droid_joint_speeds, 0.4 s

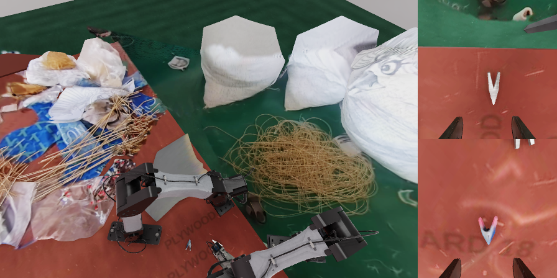R joints 115 92 55 -53 0 71, -112 -75 54, 1 0 -100, 71 -71 1, 50. L joints -69 103 67 -46 -2 -19, 131 -15 58, 9 -13 -99, -77 -64 1, 50. Camera -147 28 940, 56 3 -83, 8 -100 2

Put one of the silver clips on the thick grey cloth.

[0.00, 0.01, 0.00, 0.01, 0.00, 0.00, 0.45, 0.00, 0.00, 0.00, 0.00, 0.00, 0.01, 0.45]
